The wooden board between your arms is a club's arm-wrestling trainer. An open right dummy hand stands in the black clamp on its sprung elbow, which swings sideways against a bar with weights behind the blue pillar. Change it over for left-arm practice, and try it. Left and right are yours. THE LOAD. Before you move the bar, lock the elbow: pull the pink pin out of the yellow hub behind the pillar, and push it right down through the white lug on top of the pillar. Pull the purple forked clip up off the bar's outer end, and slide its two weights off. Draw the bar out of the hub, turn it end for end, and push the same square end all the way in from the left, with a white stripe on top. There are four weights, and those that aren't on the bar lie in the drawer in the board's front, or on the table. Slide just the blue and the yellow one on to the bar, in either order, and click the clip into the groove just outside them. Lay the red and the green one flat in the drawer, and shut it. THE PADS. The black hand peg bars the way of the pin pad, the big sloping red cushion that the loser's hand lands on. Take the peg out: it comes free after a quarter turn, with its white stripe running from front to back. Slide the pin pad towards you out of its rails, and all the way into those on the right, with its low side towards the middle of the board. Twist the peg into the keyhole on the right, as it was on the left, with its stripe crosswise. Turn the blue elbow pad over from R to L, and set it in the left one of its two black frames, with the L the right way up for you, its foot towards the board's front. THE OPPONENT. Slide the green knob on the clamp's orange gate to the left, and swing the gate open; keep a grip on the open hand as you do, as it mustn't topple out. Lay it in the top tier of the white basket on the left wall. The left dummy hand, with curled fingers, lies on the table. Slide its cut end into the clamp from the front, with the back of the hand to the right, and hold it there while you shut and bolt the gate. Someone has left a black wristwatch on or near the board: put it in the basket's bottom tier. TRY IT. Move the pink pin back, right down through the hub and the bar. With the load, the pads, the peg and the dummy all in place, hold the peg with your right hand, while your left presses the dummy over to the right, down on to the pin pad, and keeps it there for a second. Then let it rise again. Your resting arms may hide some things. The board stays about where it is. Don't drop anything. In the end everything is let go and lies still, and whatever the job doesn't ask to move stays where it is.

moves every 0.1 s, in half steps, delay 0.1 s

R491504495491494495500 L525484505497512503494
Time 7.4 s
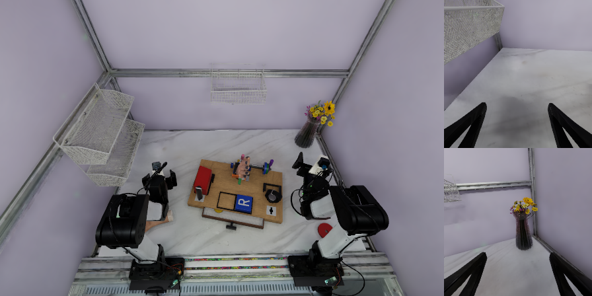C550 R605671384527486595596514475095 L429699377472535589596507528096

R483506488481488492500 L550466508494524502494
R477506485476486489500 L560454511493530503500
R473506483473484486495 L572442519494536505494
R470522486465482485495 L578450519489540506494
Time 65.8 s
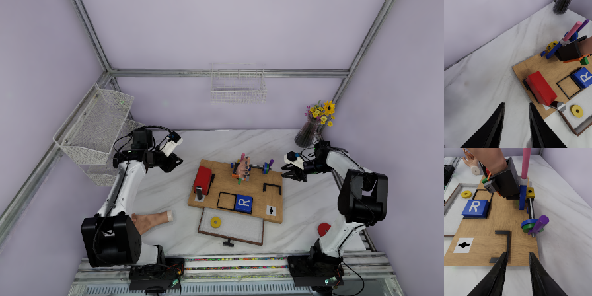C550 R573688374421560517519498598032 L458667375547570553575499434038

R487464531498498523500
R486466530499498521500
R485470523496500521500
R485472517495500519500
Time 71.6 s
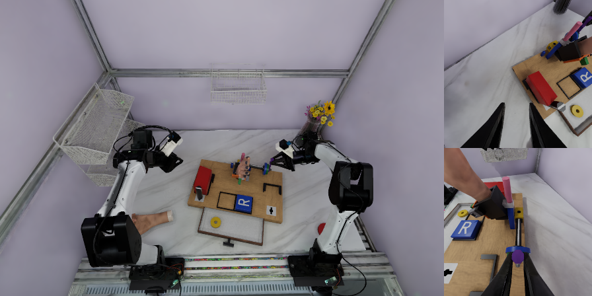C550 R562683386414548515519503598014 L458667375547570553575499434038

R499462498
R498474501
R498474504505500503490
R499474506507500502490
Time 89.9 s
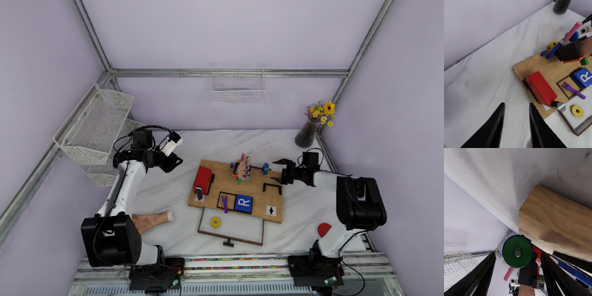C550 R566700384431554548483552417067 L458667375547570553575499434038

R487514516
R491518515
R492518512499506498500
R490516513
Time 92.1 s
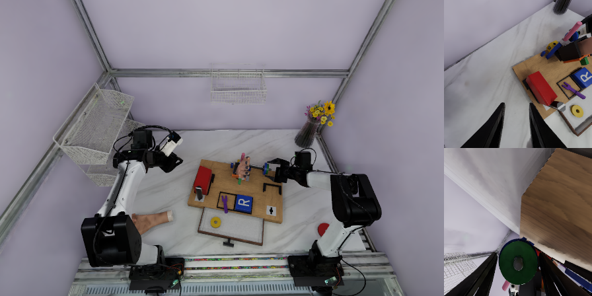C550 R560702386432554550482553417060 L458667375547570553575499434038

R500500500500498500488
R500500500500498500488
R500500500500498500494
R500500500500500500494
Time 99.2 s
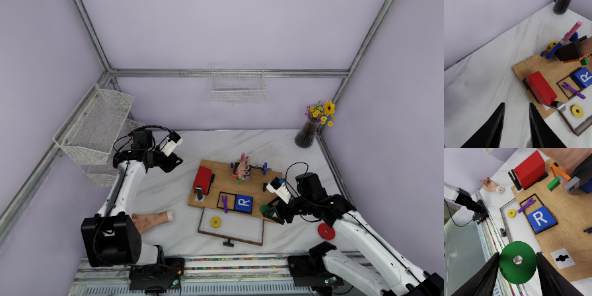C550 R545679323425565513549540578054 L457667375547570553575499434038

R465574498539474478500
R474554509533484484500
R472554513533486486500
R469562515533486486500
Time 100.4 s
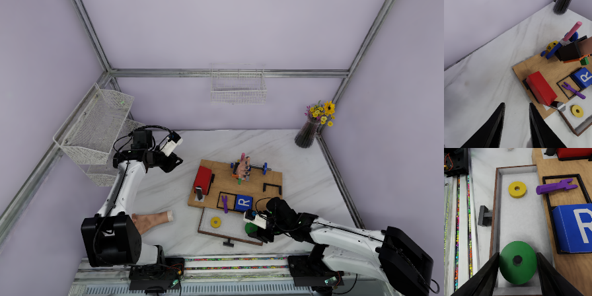C550 R534709317434574513524504597054 L457667375547570553575499434038

R494524515507504499500
R496520514506504498500
R496520511506504498500
R498522510505504496500
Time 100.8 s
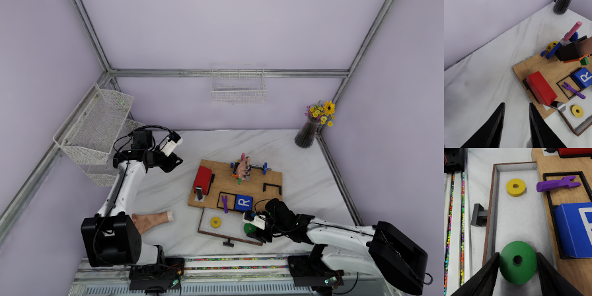C550 R533712318433573514524502597054 L457667375547570553575499434038

R499524508505504496500
R499520508
R498514507
R498508507
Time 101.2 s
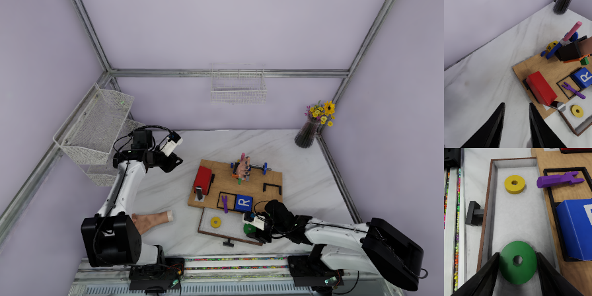C550 R533714318433573515524502597054 L457667375547570553575499434038

R499508506
R501510504
R501510504
R503510503
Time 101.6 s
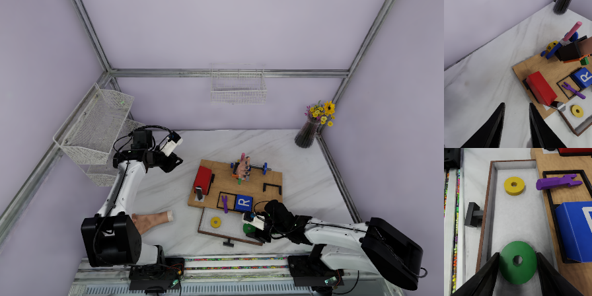C550 R533714319433573516524500597054 L457667375547570553575499434038

R503506503
R501502504
hold
hold
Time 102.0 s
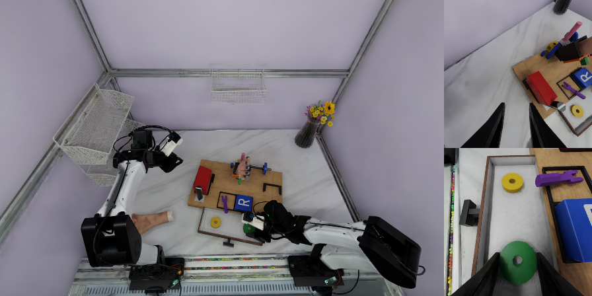C550 R533715319435574517525499597054 L457667375547570553575499434038

hold
hold
R500500500497500500514
R502500499497500500510
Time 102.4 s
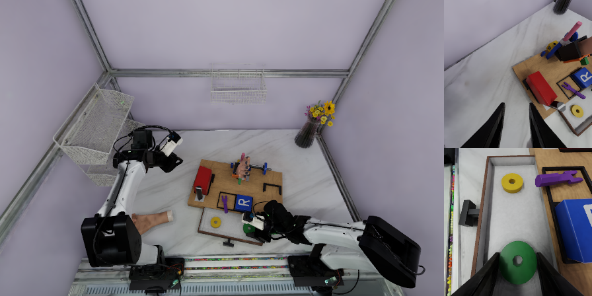C550 R533715319435574518525499597056 L457667375547570553575499434038

R502500499497500500505
R502502496
R502502496
R502502496
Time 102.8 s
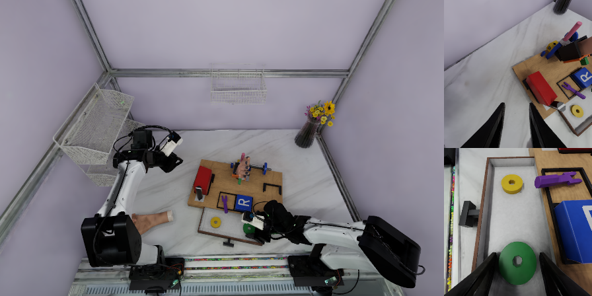C550 R533715319434573518525499597063 L457667375547570553575499434038

R500502497
R516460500494502499500
R529418504491508502500
R546398519484518508500
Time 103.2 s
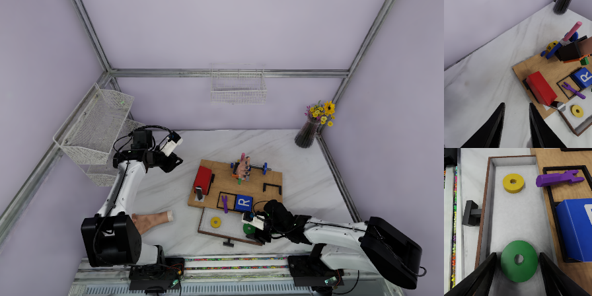C550 R533712319434573517526501597063 L457667375547570553575499434038

R563412524472524510500
R577454515455528505500
R575472506448528506500
R562468504450526512500
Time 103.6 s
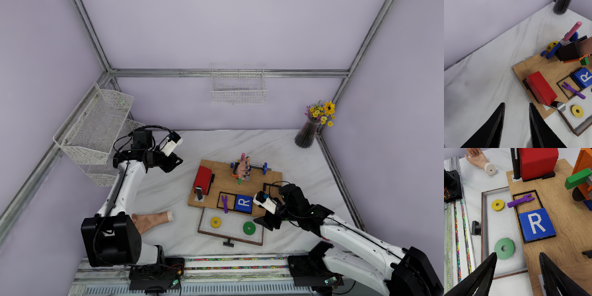C550 R540696328431568524540508591063 L457667375547570553575499434038

R550458508454526517500
R542458510457526520500
R539462513457526520500
R536468512457526520500
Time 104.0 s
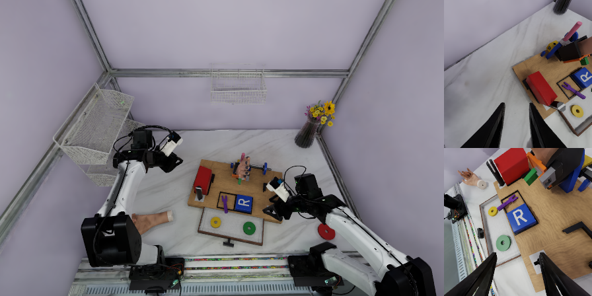C550 R551689334430568523556532576063 L457667375547570553575499434038

R534468516458528521500
R531470519458530521505
R529472520458530521505
R526474523458532521500
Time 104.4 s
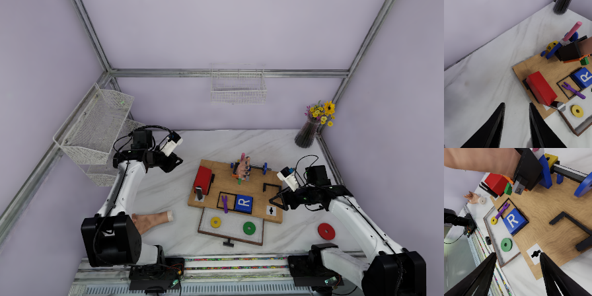C550 R557684339428566523564549560065 L457667375547570553575499434038

R525476524459532523500
R523478525459534523500
R521480526459534523500
R520482528459534523500
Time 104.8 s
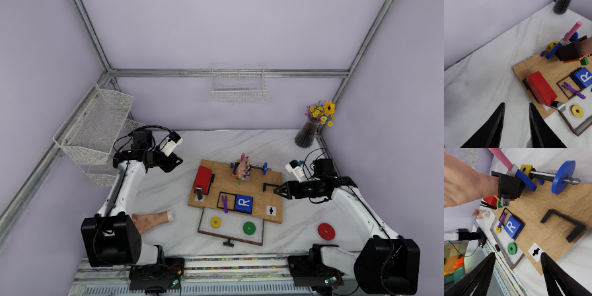C550 R562681346427563525568564537068 L457667375547570553575499434038

R520484530459536523500
R518488532459536523500
R516490533459538523500
R513492536461538522500
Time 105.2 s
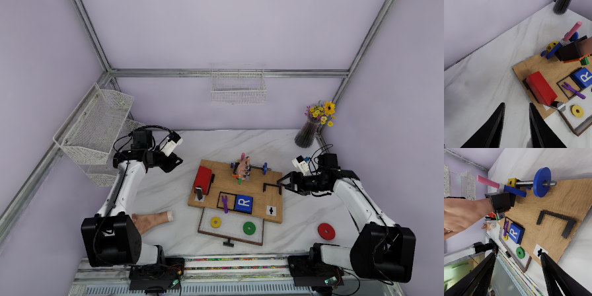C550 R566679352426561527565575511068 L457667375547570553575499434038

R513494538462538520500
R514496543462538520505
R514500546462540520505
R512504547464540522500
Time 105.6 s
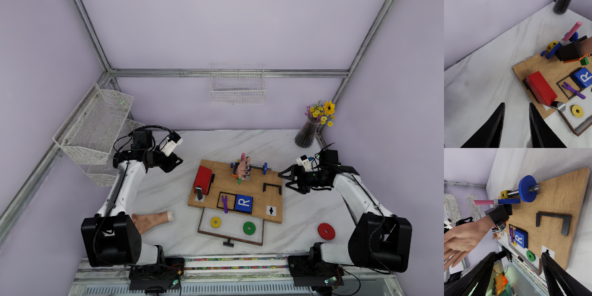C550 R569679358426560530556580480071 L457667375547570553575499434038

R511506545465540521500
R511508548465540521500
R509508549465540518500
R509512552465542518500
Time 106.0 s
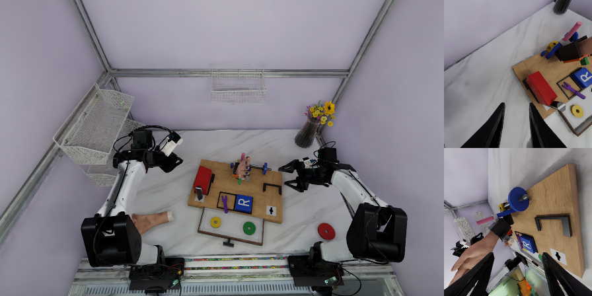C550 R570681364426559533542578455072 L457667375547570553575499434038

R506516552465542518500
R504524553464542516500
R504528553466542515500
R497534554464542513500
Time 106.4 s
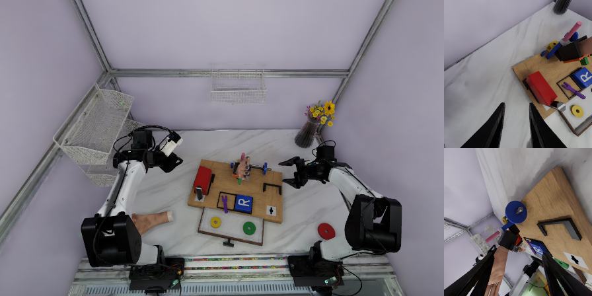C550 R571684371427558537523571433072 L457667375547570553575499434038

R494536553464542513500
R492542550467540514505
R492544548470538511505
R493538542476534509500
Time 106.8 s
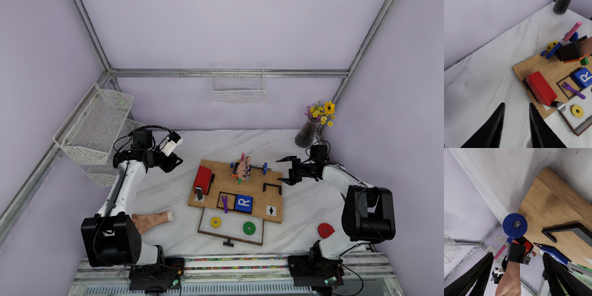C550 R569689376429560538507559420074 L457667375547570553575499434038

R492536532481528505500
R496534524484524503500
R497534518486520501500
R500536513486516501500
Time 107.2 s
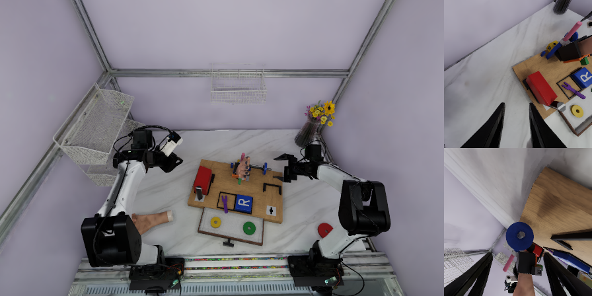C550 R567693382432560542492551414077 L457667375547570553575499434038

R499536508487514500500
R498536507487512500500
R498534507490512500500
R498532504492510499500
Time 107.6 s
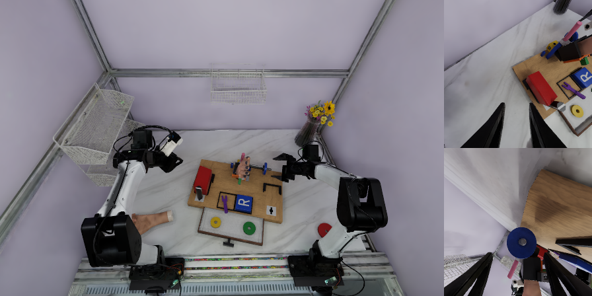C550 R566696384433561543485545412077 L457667375547570553575499434038

R501528502493508498500
R502524499495504497500
R502522496496504495500
R502522496496502495500
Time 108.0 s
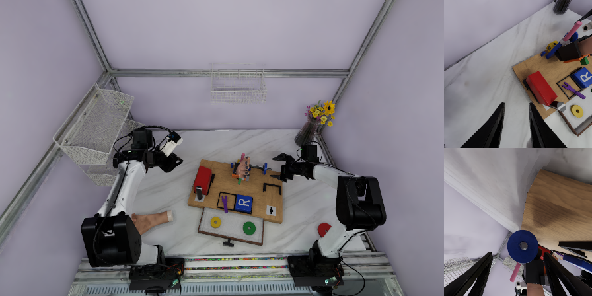C550 R566697385433560544482543412077 L457667375547570553575499434038

R503522495496502495500
R502522493496502495500
R502520493
R501514494
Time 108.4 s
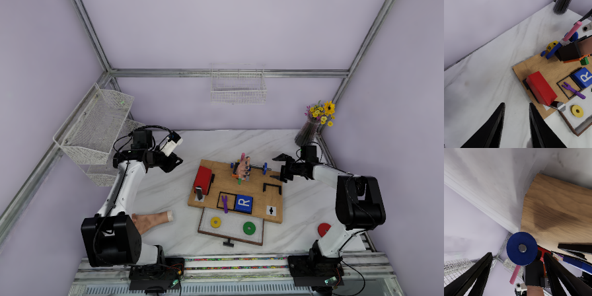C550 R566698385434561544481543412077 L457667375547570553575499434038

R502506499
hold
hold
hold
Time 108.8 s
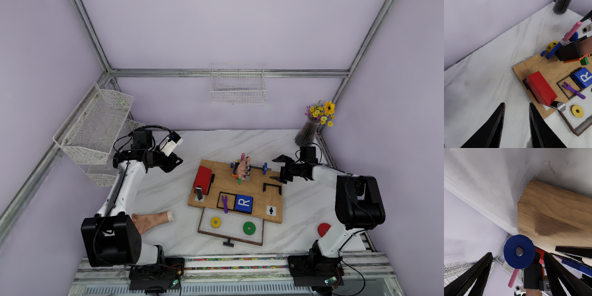C550 R566700384435563543481542411077 L457667375547570553575499434038

hold
R487506503
R478510505
R472512507
R478510508
R485506510
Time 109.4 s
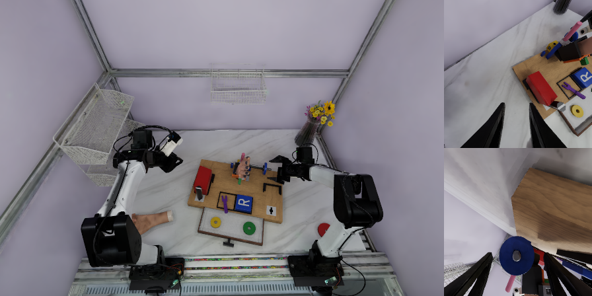C550 R562701385435563542483542411077 L457667375547570553575499434038

R488502510
R486500509
R485498507
R484498508
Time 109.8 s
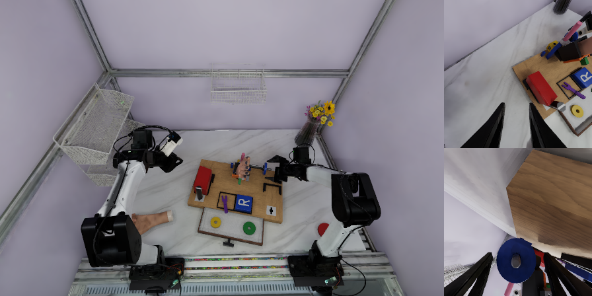C550 R560702385435563543483542411077 L457667375547570553575499434038

R491498508
R496498508
R501496507
R501494507
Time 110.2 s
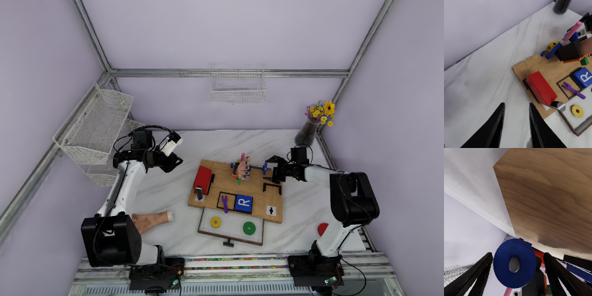C550 R558703386435563542482542411077 L457667375547570553575499434038

R499494506
R499494506
R499494506
R499494506
R499494506
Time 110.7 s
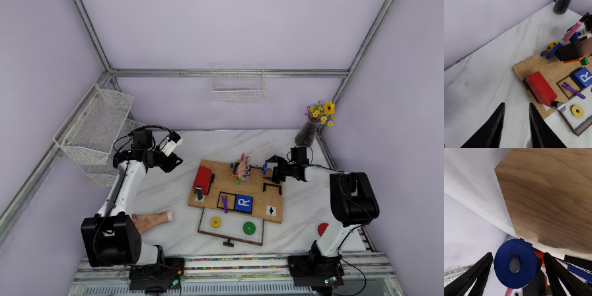C550 R558703386435563543482542411077 L457667375547570553575499434038

R499494506
R499494506
R500496503
hold
hold
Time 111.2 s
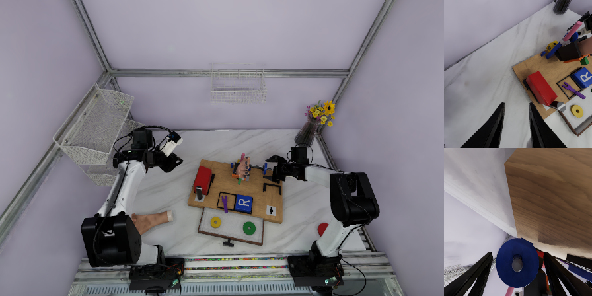C550 R558702386435563543482542411077 L457667375547570553575499434038

hold
R500500500500498500494
R500500500500498500494
R500500500500498500488
R502500499500498500488
R500500497499498498488
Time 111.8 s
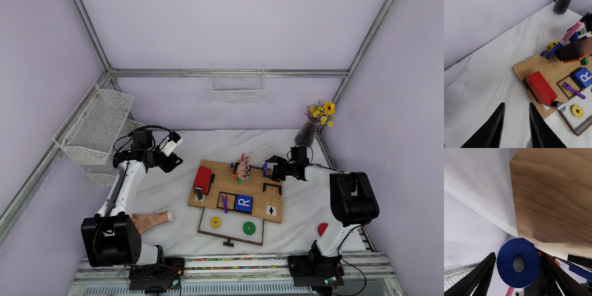C550 R558702387435563543482542411065 L457667375547570553575499434038

R499500498500498500488
R499500498500498500494
R502500499500500500494
R499500498500500500494
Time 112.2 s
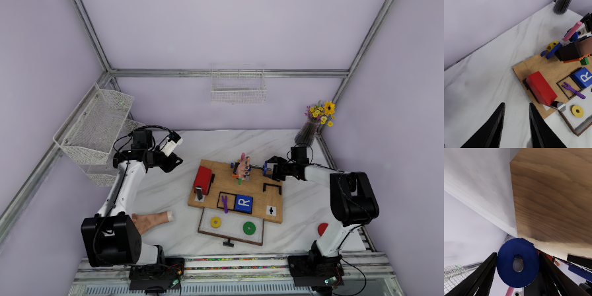C550 R558702386435563543482542411062 L457667375547570553575499434038

R499500498498500501504
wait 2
R500504497
R502508499
R515508496
R525508493
R535508489
R544510488
R532508489
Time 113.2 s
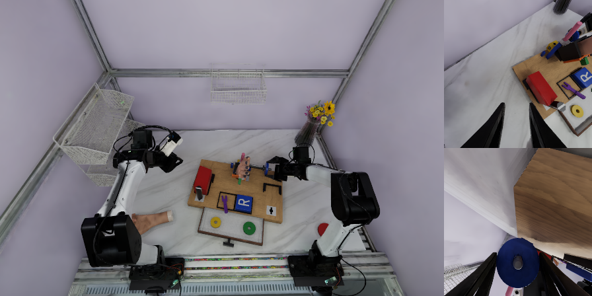C550 R561702386434562543482542411062 L457667375547570553575499434038

R530508489
R528508487
R530508486
R524508488
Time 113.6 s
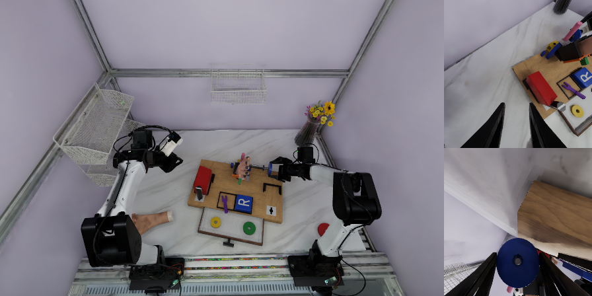C550 R564702386434562542483542411062 L457667375547570553575499434038

R521508488
R521506488
R524506488500500497500
R522502490
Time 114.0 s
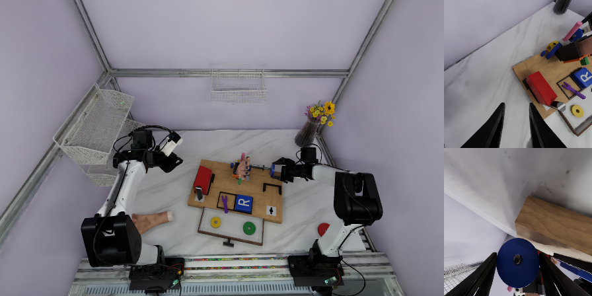C550 R567703385434563542482541411062 L457667375547570553575499434038

R516500492
R511496494
R505494496
R503496495
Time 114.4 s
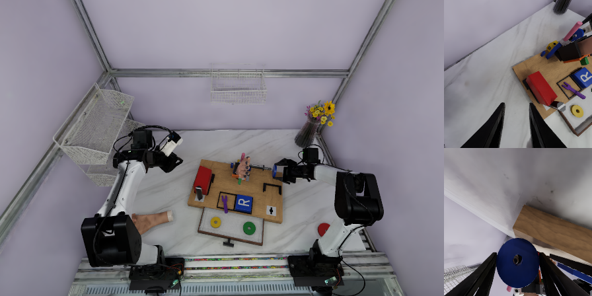C550 R570704384435564541483541410062 L457667375547570553575499434038

R502494496
R503496495
R502494496
R502494496
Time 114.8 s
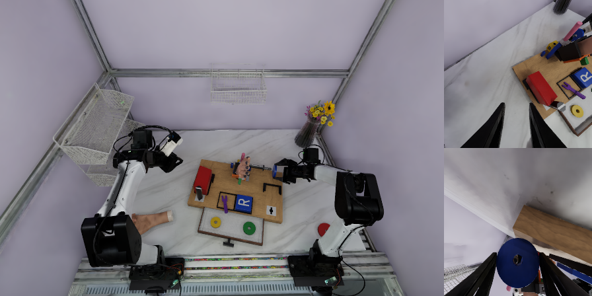C550 R570704384435564542483541411062 L457667375547570553575499434038

R500496497
R500496497
R502496499
R500496500
